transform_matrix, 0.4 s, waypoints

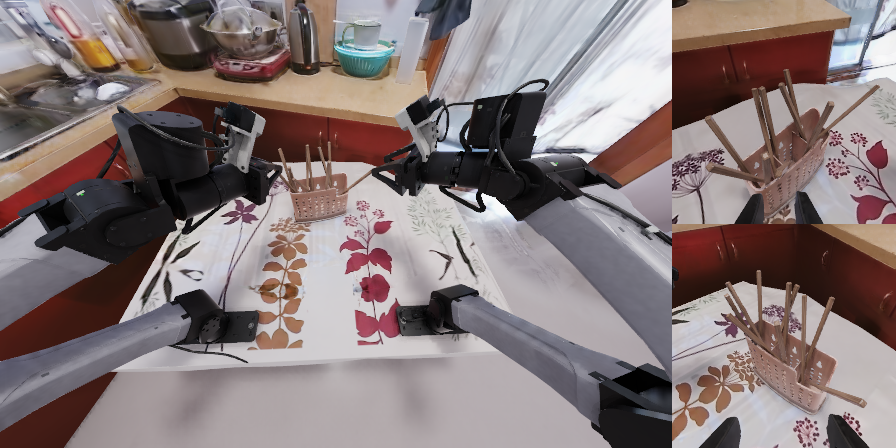R 257 -122 309, 58 72 -39, 77 -63 -1, 52. L 255 111 303, 80 -47 -36, -51 -86 -2, 20. Camera -74 -2 563, 58 -4 -82, -4 -100 3
right matrix: 0.249 0.774 0.582 0.257 0.294 -0.633 0.716 -0.122 0.923 -0.007 -0.386 0.309; gripper: 0.052
left matrix: 0.298 -0.515 0.804 0.255 -0.204 -0.857 -0.473 0.111 0.933 -0.024 -0.360 0.303; gripper: 0.020

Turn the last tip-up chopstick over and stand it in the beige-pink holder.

right matrix: 0.249 0.774 0.582 0.257 0.294 -0.633 0.716 -0.122 0.923 -0.008 -0.385 0.309
left matrix: 0.324 -0.556 0.765 0.241 -0.218 -0.831 -0.512 0.114 0.921 -0.001 -0.391 0.305
